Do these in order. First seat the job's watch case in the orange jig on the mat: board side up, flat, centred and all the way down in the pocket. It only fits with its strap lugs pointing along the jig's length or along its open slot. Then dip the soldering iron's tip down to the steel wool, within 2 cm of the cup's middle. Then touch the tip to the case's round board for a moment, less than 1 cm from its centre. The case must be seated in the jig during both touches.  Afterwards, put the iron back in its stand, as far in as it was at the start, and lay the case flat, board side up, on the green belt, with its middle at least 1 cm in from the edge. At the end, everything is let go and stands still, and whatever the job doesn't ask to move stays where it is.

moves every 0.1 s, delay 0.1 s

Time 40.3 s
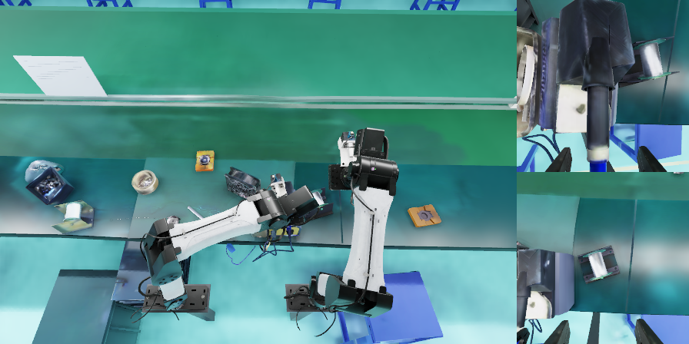C558 R558670351500588547600500500051 L523700337521587544596473508051

L498522509501499506500
L498520508501499506500
L498519507501499506500
L497519506500499506500
L497519506500499506500
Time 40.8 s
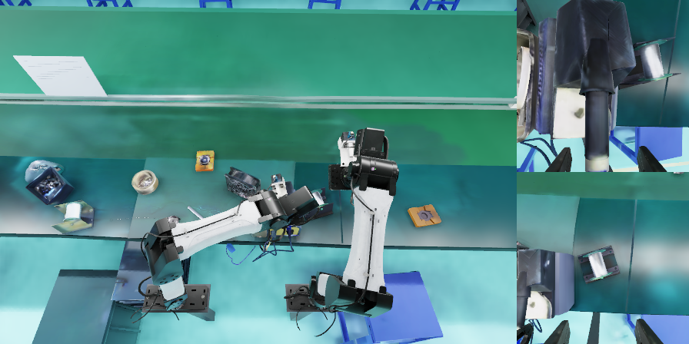C558 R558670351500588547600500500051 L523700338521587544596473508051

L497519506500499506500
L497517505500499506500
L497510504501499504500
L498502503
L498499502
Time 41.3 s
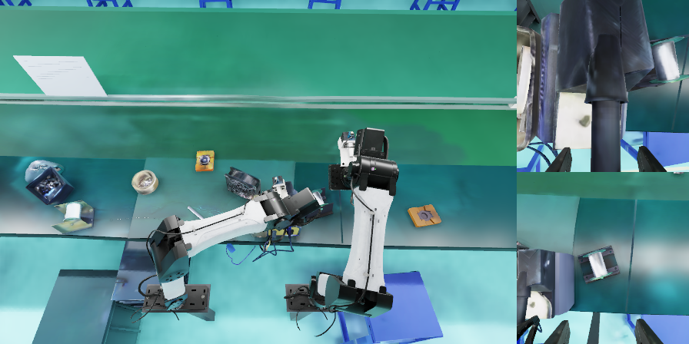C558 R558670351500588547600500500051 L522705339516588544597478509051

L499498501
hold
hold
hold
L500499500500500499473
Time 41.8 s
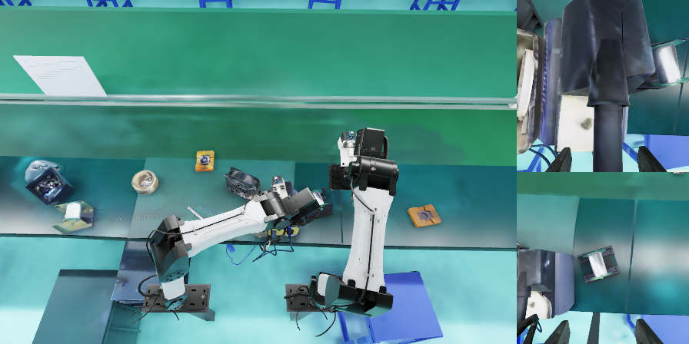C558 R558670351500588547600500500051 L522705339516588544597478509051

L500499500500500499473
L500499499500500499486
L500498499
L501497499
L501497499
L501497499500500499475
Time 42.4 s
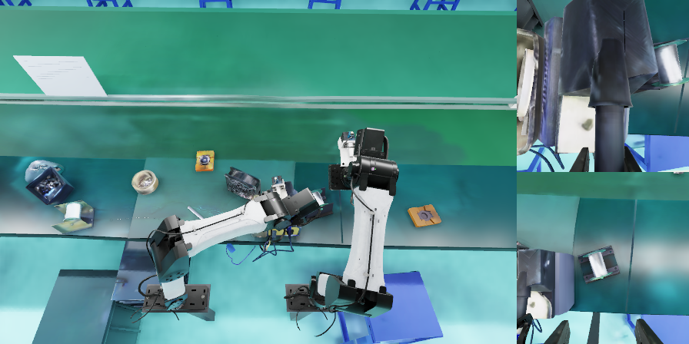C558 R558670351500588547600500500051 L522706339516588544597478509021

L500497499500500499475
L498498499500500501482
L498498499500500501482
L498498499500500501482
L500498499496501500490
L501498498493502501490
L502497494493502500490
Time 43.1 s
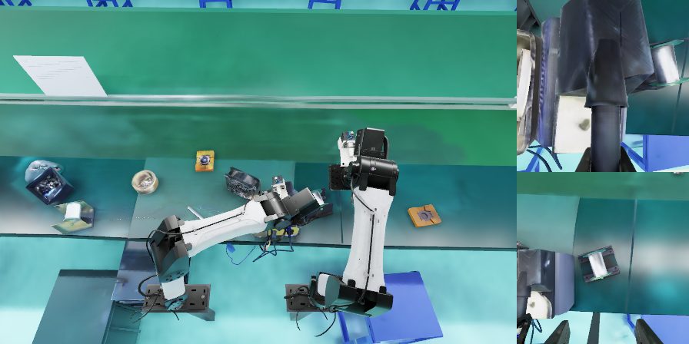C558 R558670351500588547600500500051 L522705339517589543597477509018

L502498490495502500490
L504498484497501500490
L504495476
L503491466
L503486458
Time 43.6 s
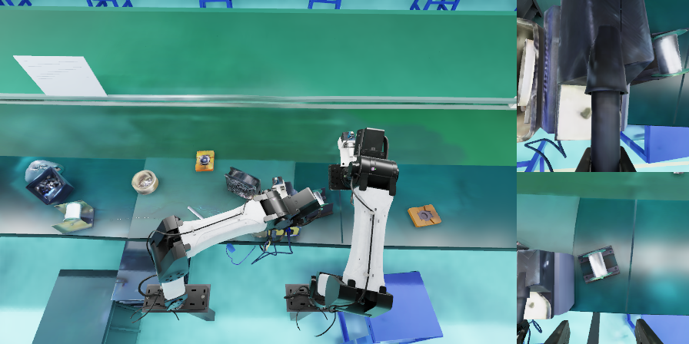C558 R558670351500588547600500500051 L522704332516590540598480508018

L502484454
L502483454
L501486470499497498490
L501487477500496498490
L500487480501496498490
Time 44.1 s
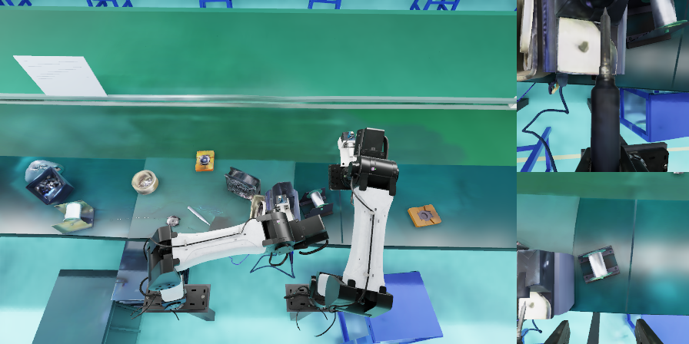C558 R558670351500588547600500500051 L523700318516591538598480507018

L501488483501497498490
L502489484501498498490
L488493499499494496490
L475496511498490495490
L473498512498490496490
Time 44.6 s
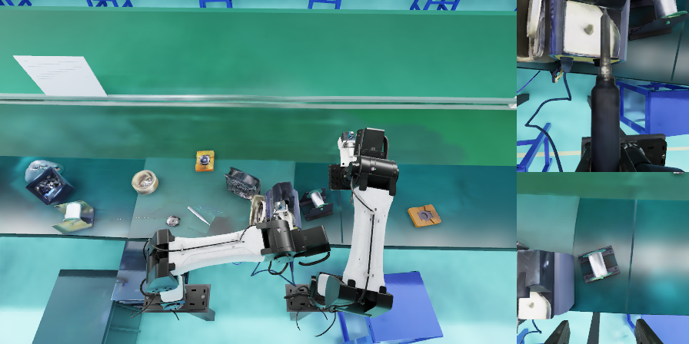C558 R558670351500588547600500500051 L518697315515591539597479511018

L472500517497488495490
L473505517495489495490
L468509518494488495490
L479506512495491495490
L482504512495492494490
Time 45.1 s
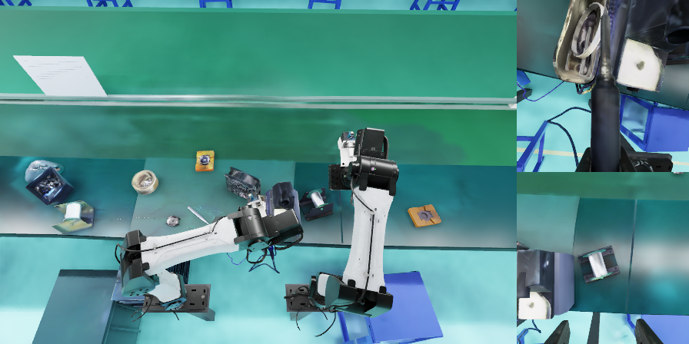C558 R558670351500588547600500500051 L504698322512592538594477526018

L481506514494491493490
L472508520493489494490
L481505514495492494490
L483504513496494494490
L482507515495494494490
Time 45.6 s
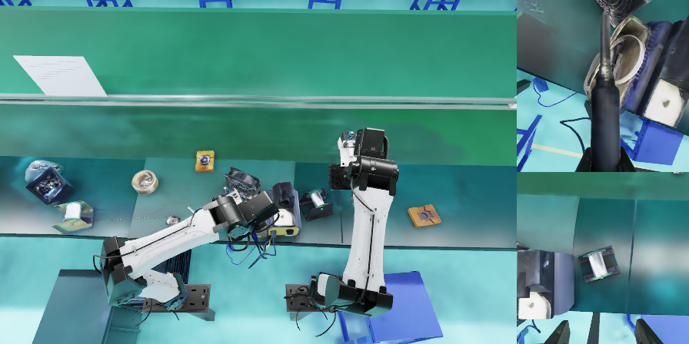C558 R558670351500588547600500500051 L491699329512593536587473542018

L474508520494492494490
L482506515495495495490
L484505514496496494490
L482506516495496494490
L474507521495493493490
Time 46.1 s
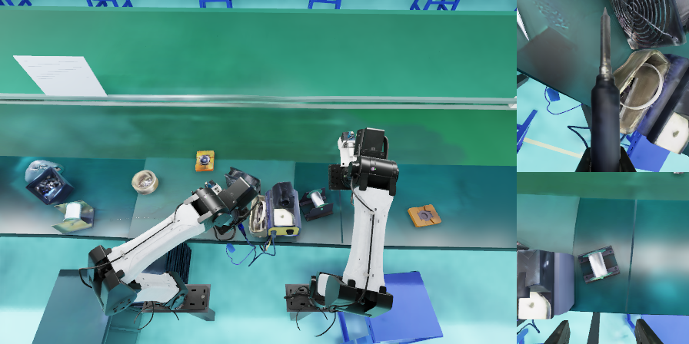C558 R558670351500588547600500500051 L480701335511594533580472553018

L483505516496496494490
L485505515496497494490
L483506517496497494490
L475507522495494493490
L483506516497496494490
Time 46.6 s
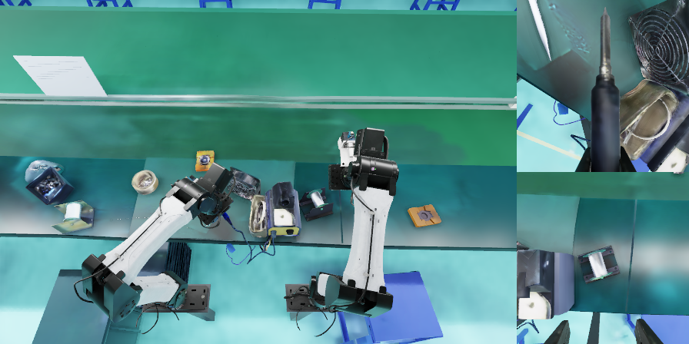C558 R558670351500588547600500500051 L466702343511595529570472566018

L485506516497497494490
L483507519496497493490
L474508524496494493490
L483507520496496494490
L486505521497497494490
